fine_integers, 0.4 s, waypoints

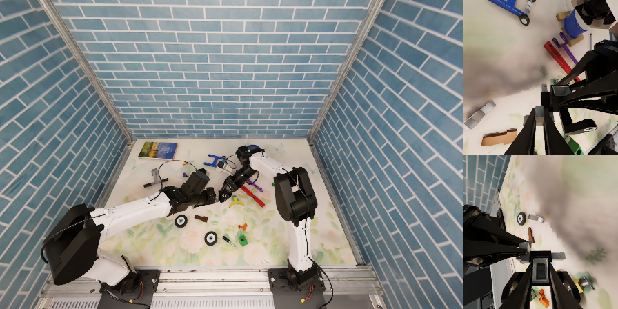R 320 -32 90, -30 69 -66, 64 -37 -68, 25. L 298 16 94, 45 -42 -79, -9 -90 42, 12. Camera -53 -58 801, 64 -1 -77, -1 -100 1
31990,-3235,9037,-20789,-9625,-210,2456,29761,1609,9425,26125,198,6515,1164

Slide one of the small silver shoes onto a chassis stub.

31984,-3265,8727,-20849,-9644,-79,0,29477,1758,9192,26230,190,6332,0
